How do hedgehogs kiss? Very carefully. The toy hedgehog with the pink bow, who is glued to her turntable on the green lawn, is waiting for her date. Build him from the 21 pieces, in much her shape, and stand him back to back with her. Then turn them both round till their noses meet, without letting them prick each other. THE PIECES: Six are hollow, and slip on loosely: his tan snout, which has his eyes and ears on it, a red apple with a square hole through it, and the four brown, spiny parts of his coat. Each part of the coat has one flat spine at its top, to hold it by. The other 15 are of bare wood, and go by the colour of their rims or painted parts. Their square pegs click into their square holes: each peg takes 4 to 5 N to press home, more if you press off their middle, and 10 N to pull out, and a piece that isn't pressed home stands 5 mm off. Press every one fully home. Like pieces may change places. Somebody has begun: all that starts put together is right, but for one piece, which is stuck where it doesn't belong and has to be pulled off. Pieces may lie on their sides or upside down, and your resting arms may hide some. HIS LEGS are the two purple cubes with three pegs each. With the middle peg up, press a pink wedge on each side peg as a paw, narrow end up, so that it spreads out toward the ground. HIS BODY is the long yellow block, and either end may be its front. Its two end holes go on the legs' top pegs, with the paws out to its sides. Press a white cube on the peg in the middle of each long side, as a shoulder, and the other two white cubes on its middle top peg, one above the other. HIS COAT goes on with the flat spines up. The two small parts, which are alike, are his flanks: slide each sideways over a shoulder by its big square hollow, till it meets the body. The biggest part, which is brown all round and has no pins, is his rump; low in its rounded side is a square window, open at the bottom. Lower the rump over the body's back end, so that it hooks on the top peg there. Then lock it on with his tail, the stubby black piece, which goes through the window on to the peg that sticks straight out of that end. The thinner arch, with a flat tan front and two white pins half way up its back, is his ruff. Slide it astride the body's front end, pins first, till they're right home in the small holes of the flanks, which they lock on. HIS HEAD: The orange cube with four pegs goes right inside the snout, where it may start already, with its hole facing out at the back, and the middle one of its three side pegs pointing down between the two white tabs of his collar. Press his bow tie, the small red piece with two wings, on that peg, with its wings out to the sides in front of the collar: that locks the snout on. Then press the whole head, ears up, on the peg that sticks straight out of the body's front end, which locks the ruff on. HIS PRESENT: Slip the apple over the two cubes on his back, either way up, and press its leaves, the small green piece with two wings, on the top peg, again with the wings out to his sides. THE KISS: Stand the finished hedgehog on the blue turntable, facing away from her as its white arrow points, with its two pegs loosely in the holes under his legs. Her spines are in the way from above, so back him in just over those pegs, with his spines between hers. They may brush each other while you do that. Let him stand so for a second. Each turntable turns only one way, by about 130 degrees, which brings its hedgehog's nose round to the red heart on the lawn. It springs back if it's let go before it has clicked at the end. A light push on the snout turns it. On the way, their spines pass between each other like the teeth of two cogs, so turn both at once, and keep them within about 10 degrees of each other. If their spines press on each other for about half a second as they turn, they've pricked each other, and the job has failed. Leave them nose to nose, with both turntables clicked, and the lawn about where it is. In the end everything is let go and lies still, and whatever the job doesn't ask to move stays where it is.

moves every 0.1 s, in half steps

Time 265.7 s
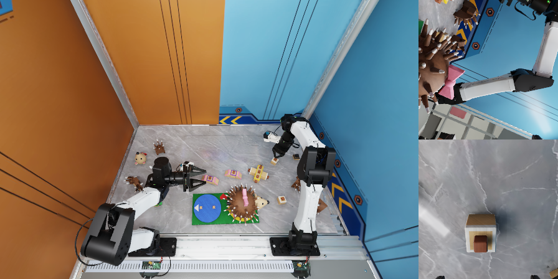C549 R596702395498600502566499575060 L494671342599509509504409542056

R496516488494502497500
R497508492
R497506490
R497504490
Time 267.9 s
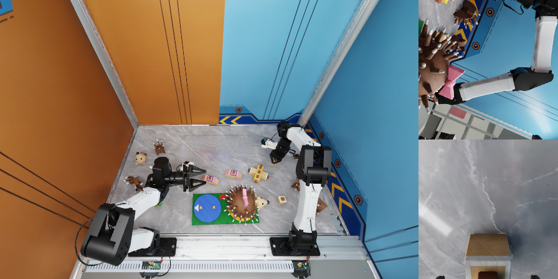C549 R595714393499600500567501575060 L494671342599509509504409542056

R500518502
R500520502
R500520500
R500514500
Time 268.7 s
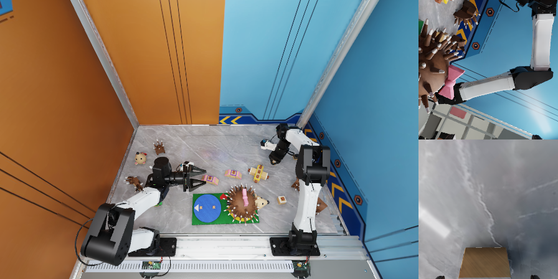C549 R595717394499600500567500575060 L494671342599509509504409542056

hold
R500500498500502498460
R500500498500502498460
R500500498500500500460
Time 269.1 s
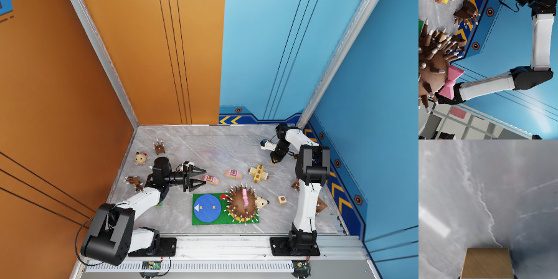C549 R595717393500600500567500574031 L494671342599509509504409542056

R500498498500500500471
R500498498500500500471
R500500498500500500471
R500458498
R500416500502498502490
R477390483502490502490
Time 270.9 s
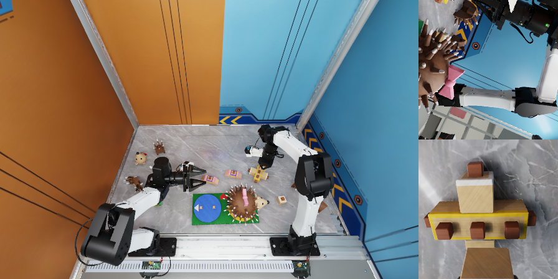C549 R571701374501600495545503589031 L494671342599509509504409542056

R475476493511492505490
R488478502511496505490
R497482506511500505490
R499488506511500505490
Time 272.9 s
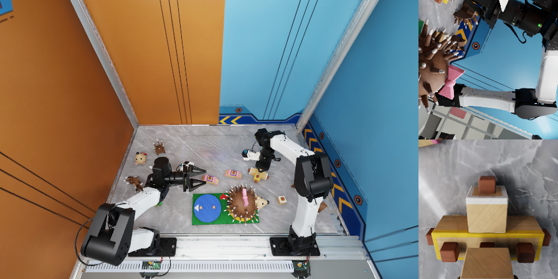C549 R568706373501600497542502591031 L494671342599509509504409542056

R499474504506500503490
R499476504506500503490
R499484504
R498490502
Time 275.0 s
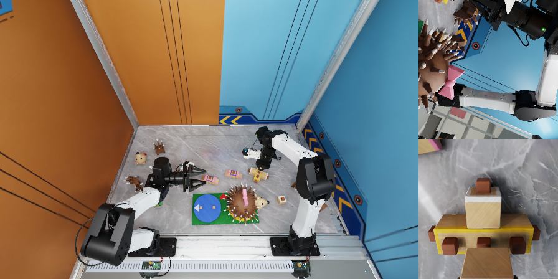C549 R567703373500600501542499591031 L494671342599509509504409542056

R500518498
R499518496
R499518496
R499518496
R499518494
R499518494
R499518494
R499518494
R499518494
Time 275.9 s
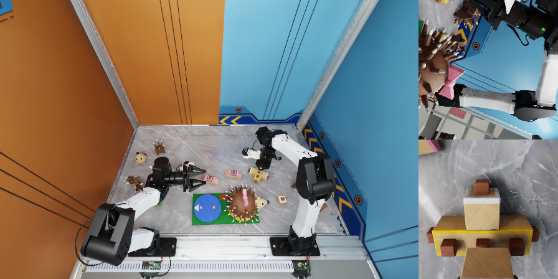C549 R567703374499600501542499591031 L494671342599509509504409542056

R499516496
R500512498
R500508498
R500508498
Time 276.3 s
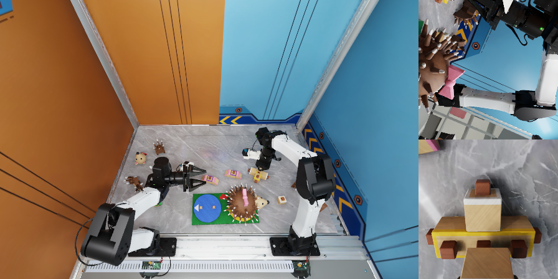C549 R567704373499600501542499591031 L494671342599509509504409542056

R500508498
R500508498
R500508498
R500508498
R500508498
R499508496
R500508498
R500506498
R500506498
R500506498
R500506498
R499508496
R497512494
R499512496
R498508498
hold
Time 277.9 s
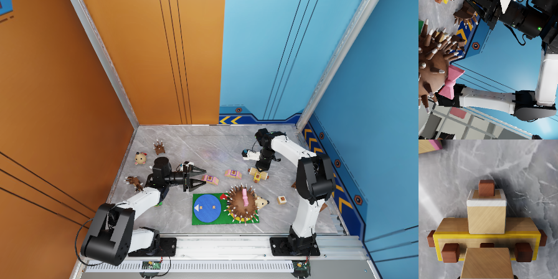C549 R567705373500600501542500591031 L494671342599509509504409542056

hold
hold
hold
R500504498
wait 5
R502508498
R502514498496500499490
R502518498494500499490
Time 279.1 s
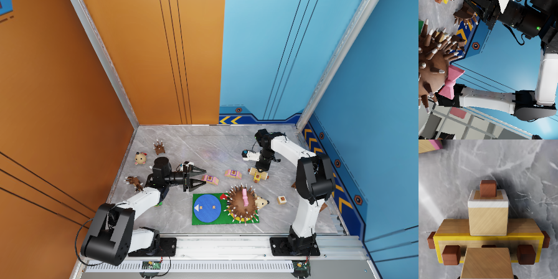C549 R567706372500600500542500591031 L494671342599509509504409542056

R502516500
R502514498
R502518498494500499490
R502512498
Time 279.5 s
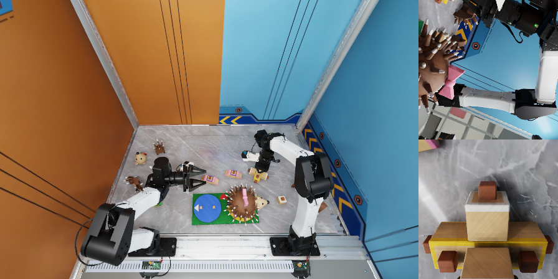C549 R567708372500600499542501591031 L494671342599509509504409542056

R502508498
R502506498
R502506498
R502506498
R502506498
R502506498
R502506498
R502504498
hold
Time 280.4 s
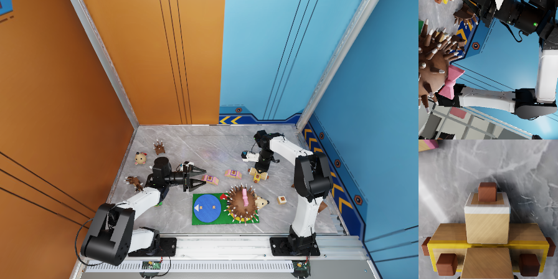C549 R567709372500600498542502591031 L494671342599509509504409542056

hold
hold
R503514492496500499490
R504528487
R504534483492500499490
R505538479490500497490
R505538479490500497490
R505538479490500497490
R505538479490500497490
R505538479490500497490
R503516492498500500490
R499494504506500501490
R500498502504500501490
R500504500
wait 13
R500504500502500502526
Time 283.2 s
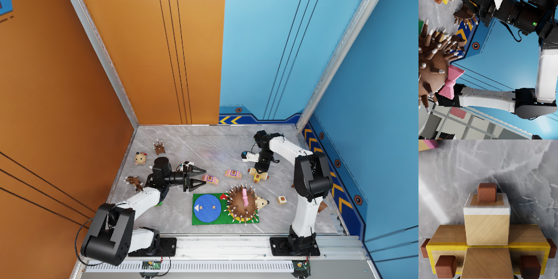C549 R567709372500600498542502591032 L494671342599509509504409542056

R500504500502500502526
R500502500502500502523
hold
R501496504
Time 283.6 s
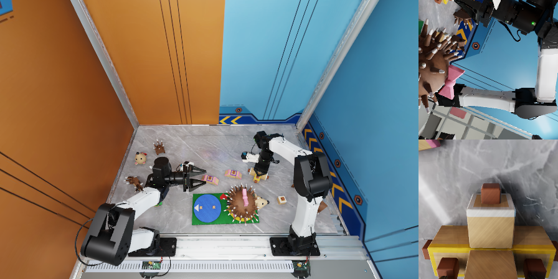C549 R567710372500600497542503591056 L494671342599509509504409542056

R501496504
R501454504
R503410504
R516384486505490503500
R532374467507478507500
R550410435505470507500
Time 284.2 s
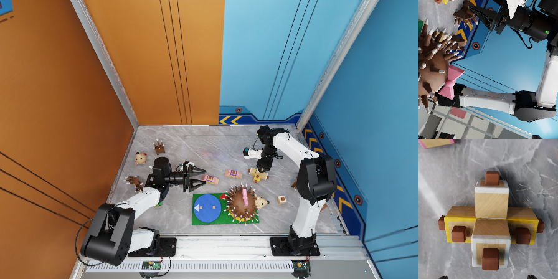C549 R567700372499600498539502592056 L494671342599509509504409542056

R560444421503468508500
R561480413501464508500
R538492440501472506500
R536494451505470507500
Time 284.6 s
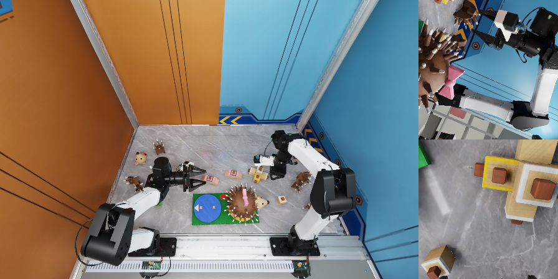C549 R578695358495600496527505596056 L494671342599509509504409542056

R538494454510468511500
R548498439510466513500
R537492461511472509500
R533492463511470509506
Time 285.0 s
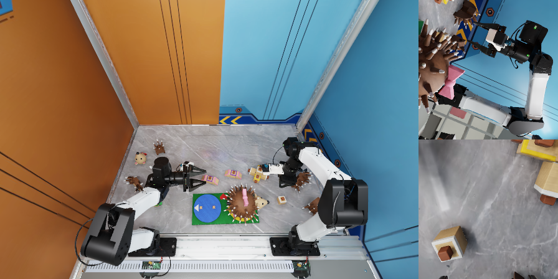C549 R585697350491600495518506598056 L494671342599509509504409542056

R535498457511466509506
R546504439510466511500
R536496455509472509500
R526502466511468509500
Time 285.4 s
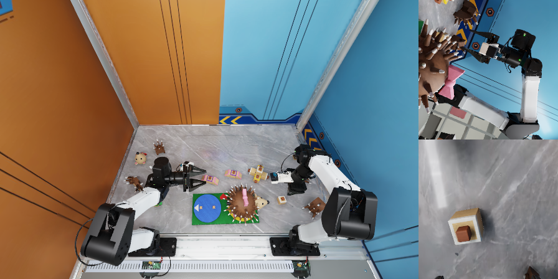C549 R592699342487599496507505600061 L494671342599509509504409542056

R520510469509468507500
R517516463507470507500
R520510471509476505500
R514504482511478505500
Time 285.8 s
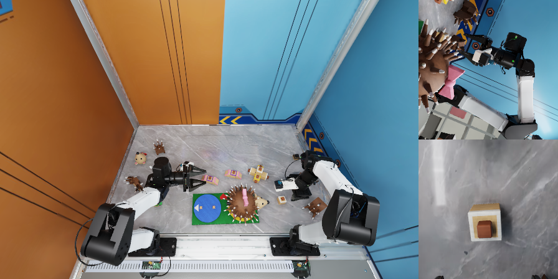C549 R595703336484599494495505600061 L494671342599509509504409542056

R505506491510484503500
R500506498508488503500
R496508501508490501500
R496508503508492501500
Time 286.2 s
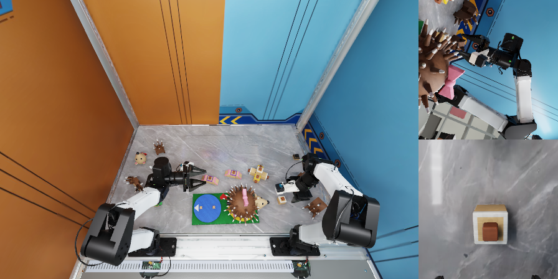C549 R595705335483598495490503599061 L494671342599509509504409542056

R496512501506494501500
R496510501506496499500
R496506503504496499500
hold
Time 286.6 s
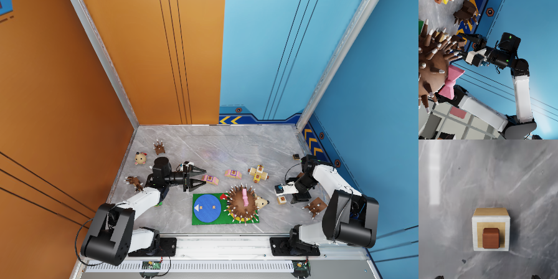C549 R595707335483598496489502599061 L494671342599509509504409542056

hold
hold
R498498498
R498498498
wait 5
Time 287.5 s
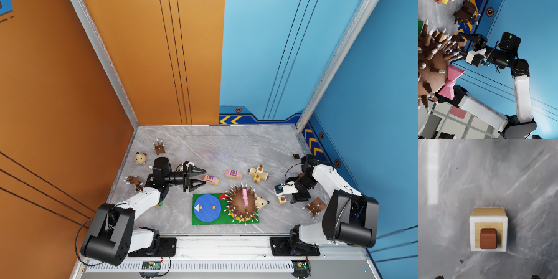C549 R595707335483598496488502599061 L494671342599509509504409542056

hold
hold
hold
R496518499
R492536499
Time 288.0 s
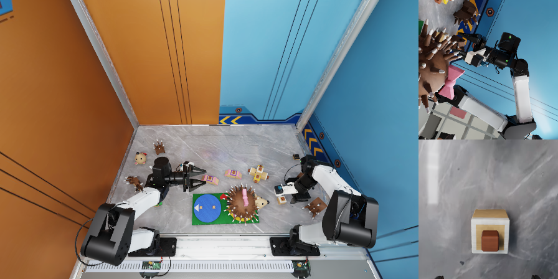C549 R595707335483598496487501599061 L494671342599509509504409542056

R490546501502502502500
R493542511
R496536515504506501500
R496532515504506499500
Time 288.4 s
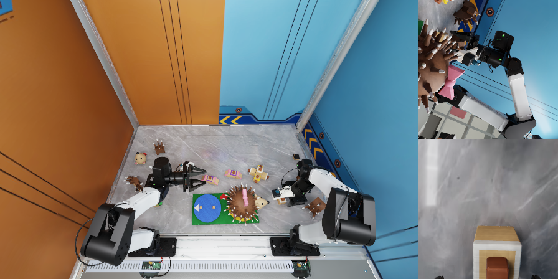C549 R593714334482598496486501599061 L494671342599509509504409542056

R498528512
R497524510
R499524508
R499524506
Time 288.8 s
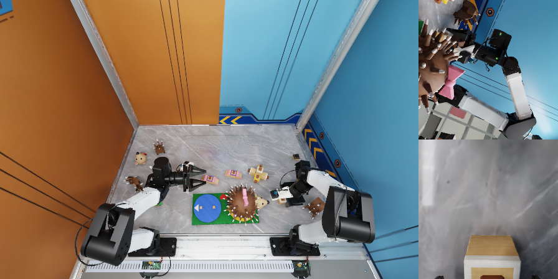C549 R593717334483598498486500599061 L494671342599509509504409542056

R499524504
R499518506
R501510506
R501506506
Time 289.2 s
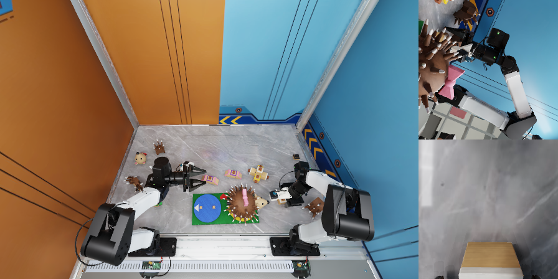C549 R592719335483599498486499599061 L494671342599509509504409542056

R501506504
R500506502
R500506502
R500506502
R500506500
R500506500
R500506500
R500506500496504501500
R500506500
R500504500
hold
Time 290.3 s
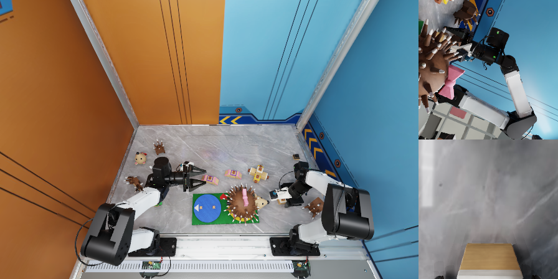C549 R592720335483598498487500599061 L494671342599509509504409542056

hold
hold
hold
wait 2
R501500504
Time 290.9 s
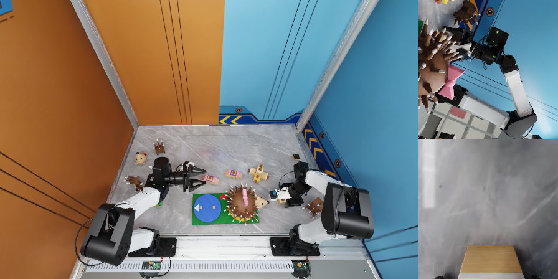C549 R592720334483598497488501599061 L494671342599509509504409542056

R501500504
R501498504
R501498506
R501498506
R503498506502500500460
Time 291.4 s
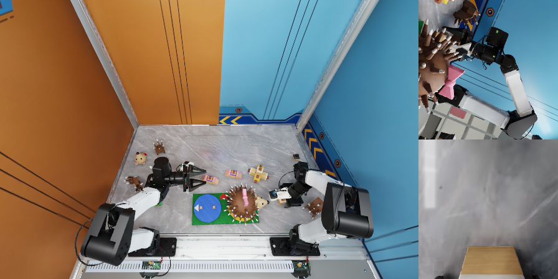C549 R592720334483598497488501599061 L494671342599509509504409542056

R503498506502500500460
R503498506502500500460
R503498506502500500470
R503498506502500500470
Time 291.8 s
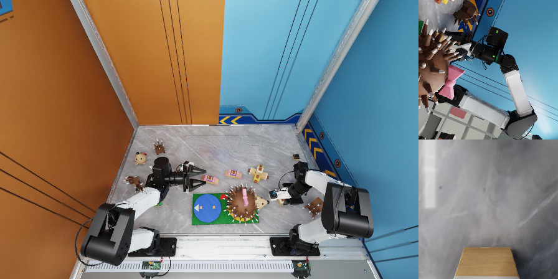C549 R592720334482598497488501599031 L494671342599509509504409542056

R503498504502500500470
R501462504
R500424500
R485398520502512500490
R470390532500526500490
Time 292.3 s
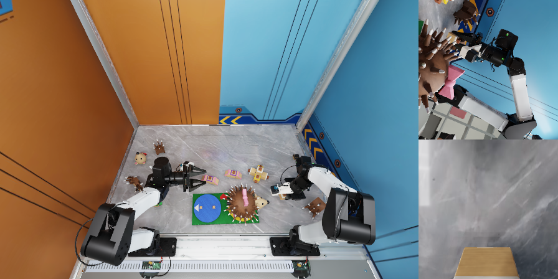C549 R593712338483599501489497599031 L494671342599509509504409542056

R455418540492532503490
R451446541488536504490
R455466538486536504490
R456472544488538504490
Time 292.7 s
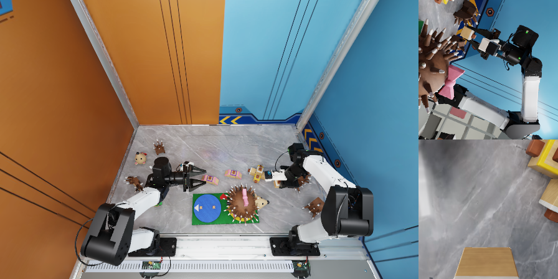C549 R584700349483598503503498600031 L494671342599509509504409542056

R457470552492538503490
R457468558496536503490
R456466560496536503490
R456464560496536501490
